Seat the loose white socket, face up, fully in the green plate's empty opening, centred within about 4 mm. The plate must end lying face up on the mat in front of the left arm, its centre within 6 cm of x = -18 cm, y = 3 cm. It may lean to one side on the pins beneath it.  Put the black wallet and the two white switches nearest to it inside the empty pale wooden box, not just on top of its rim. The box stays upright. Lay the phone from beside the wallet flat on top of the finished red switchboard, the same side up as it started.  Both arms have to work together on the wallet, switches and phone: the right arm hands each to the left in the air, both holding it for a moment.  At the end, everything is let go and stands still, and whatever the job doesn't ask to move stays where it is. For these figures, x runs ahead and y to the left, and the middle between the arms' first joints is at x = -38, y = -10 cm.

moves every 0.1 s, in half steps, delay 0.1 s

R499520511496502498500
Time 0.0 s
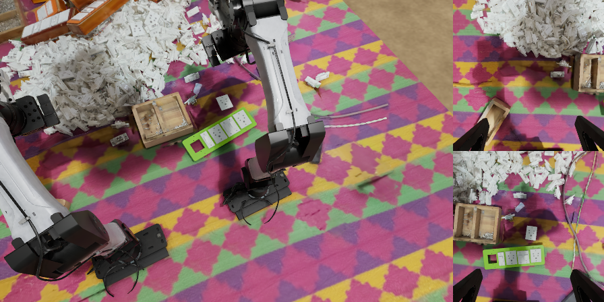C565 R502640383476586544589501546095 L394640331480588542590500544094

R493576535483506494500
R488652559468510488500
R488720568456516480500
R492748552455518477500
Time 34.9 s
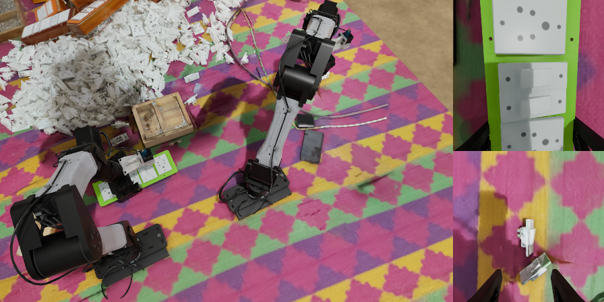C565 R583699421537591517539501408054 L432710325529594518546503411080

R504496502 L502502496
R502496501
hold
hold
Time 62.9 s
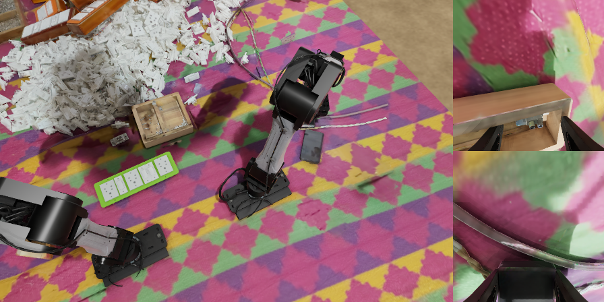C565 R569712380503600503600497492057 L369706297492595530512472595062

R500500500500500500486
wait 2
R500474500 L501482498
R500450500 L500464500
R494408499503504499490 L500438500
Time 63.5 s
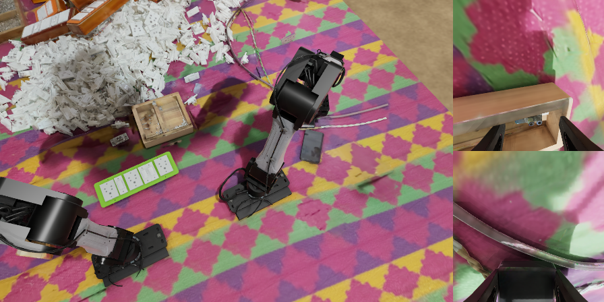C565 R569712379503600502600497492057 L370706297493595529512472595060

R489372503509506500490 L494412504
R470376502519510503490 L504396509504500506500
R450402497525514508490 L522394514508500506500
R437438491522516514490 L537404515509498505500
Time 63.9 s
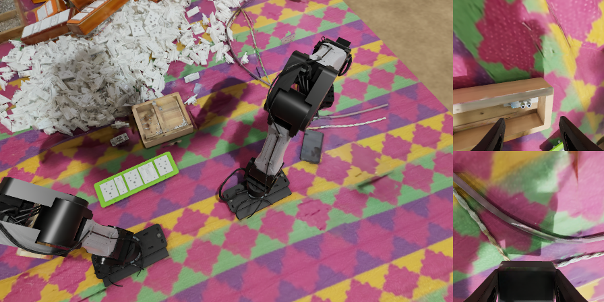C565 R568698380503600508599497488057 L369696297491595530512471595060

R433462490522516518490 L557426529516498504500
R432470497522516518490 L570444543524498506500
R434468502527516518490 L582458551530498507500
R452470507523512512490 L563474539523498503500
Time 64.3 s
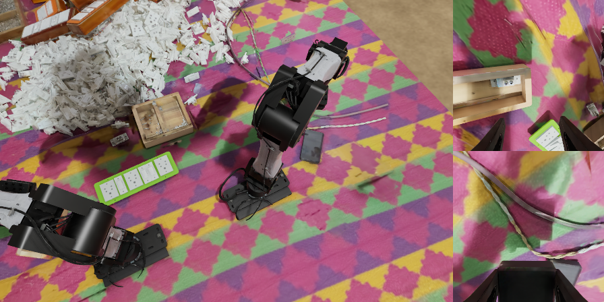C565 R559693377496599516598507480057 L376686301486593535515466593060

R454470510525512513490 L558476541527498500500
R451472513526512515490 L557478547531500500500
R443470511527512518490 L574476553537500503500
R455470513524508515490 L553472545531500505500
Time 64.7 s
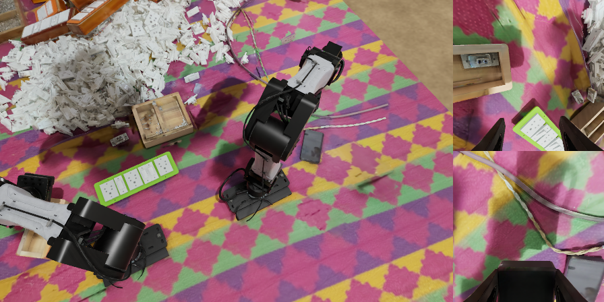C565 R552691376490596525595516475057 L388684306487588545515457589060

R454468515526508515490 L548468547534500504500
R450470515526508520490 L551472551535502498500
R438470511527510523490 L566474556538504497500
R433464513528508525490 L573468560541508494500
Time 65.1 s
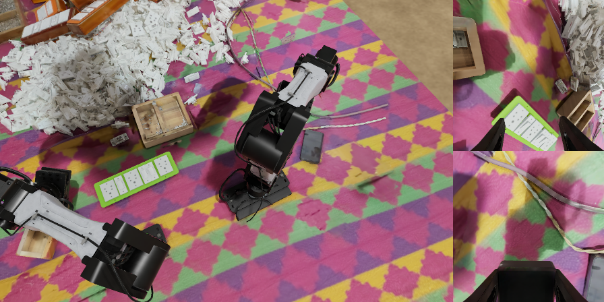C565 R545689376483593534592527472057 L398682312487581557517446582060

R430462514528508528490 L570464561544506493500
R436464515526508529490 L563466557541506490500
R433464513524508532490 L563466557540508487500
R429464511525506535490 L565462558541510485500
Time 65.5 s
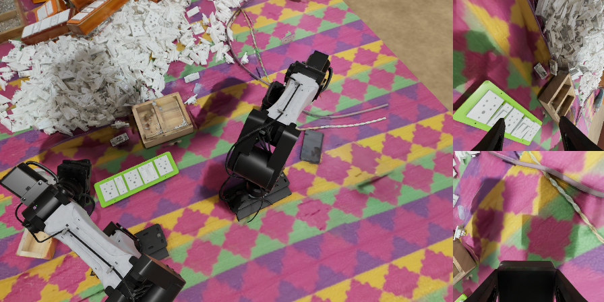C565 R535687375474586543586541470057 L410680319493571570519432571060

R434464511524504532490 L558464554537510485500
R431462512522502536490 L560462553539510482500
R428458513521500538490 L561458556540512480500
R435462512518498534490 L553458550536510482500
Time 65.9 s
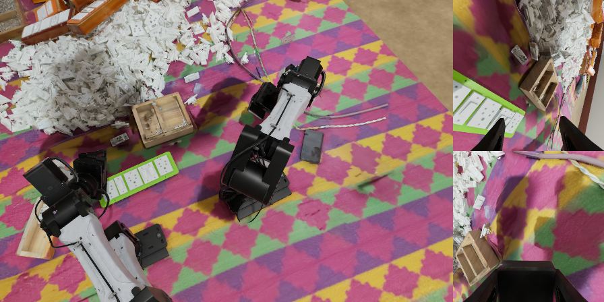C565 R526684375462578549577557471057 L421679326505561579518421559060

R432460510518498536490 L556454553535514480500
R427456510516496539490 L559448557538514479500
R436460508516496535490 L551452549534514482500
R433458508515494537490 L555450551533516479500
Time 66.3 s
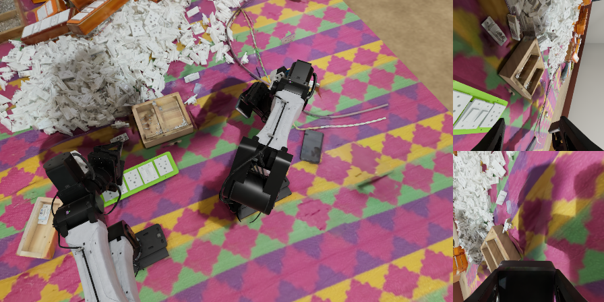C565 R516682375448568552566570473057 L432678332519551584514414549060

R428456506513492540490 L556444553537518476500
R438458507512492533490 L548448547532516481500
R436456508510490537490 L557448547530520477500
R431452507509488540490 L563440552533522474500
